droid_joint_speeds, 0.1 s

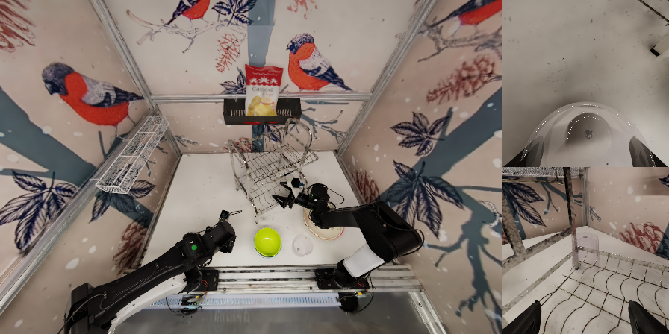R joints 19 97 28 60 -39 -3, 344 -72 148, 52 85 -11, 85 -53 -4, 81. L joints -54 46 28 -46 -19 -31, 157 186 85, 50 -13 -86, -30 -95 -3, 79. Camera -48 62 797, 64 0 -77, -1 -100 -1

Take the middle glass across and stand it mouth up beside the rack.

[-0.03, -0.02, 0.00, -0.04, -0.03, -0.03, 0.11, 0.04, 0.00, -0.24, 0.27, 0.05, 0.03, 0.58]
